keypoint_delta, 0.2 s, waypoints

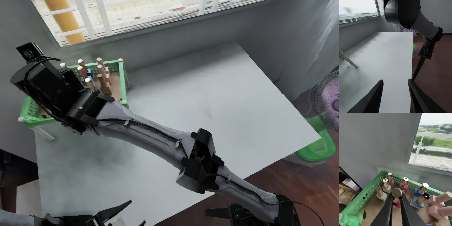R -312 384 328, -56 31 77, 80 -3 60, 15. L -72 479 -10, 71 32 62, 63 8 -77, 53. Camera 622, 2 87 49, 100 -3 0

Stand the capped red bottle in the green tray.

R501508503513510506489512487 L500500500503500497497500503
